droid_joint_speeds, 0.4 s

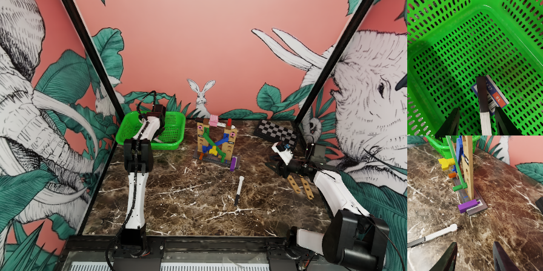R joints -13 71 46 -29 -51 -47, 314 -248 183, 54 66 -53, 77 -64 0, 42. L joints -2 147 132 -56 -27 -50, 568 358 56, 29 44 -85, 80 -60 -3, 42. Camera -122 54 879, 64 0 -77, 1 -100 1

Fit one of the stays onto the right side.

[0.00, 0.00, 0.00, 0.00, 0.00, 0.00, 0.55, 0.00, -0.03, -0.05, 0.04, 0.01, 0.01, 0.54]
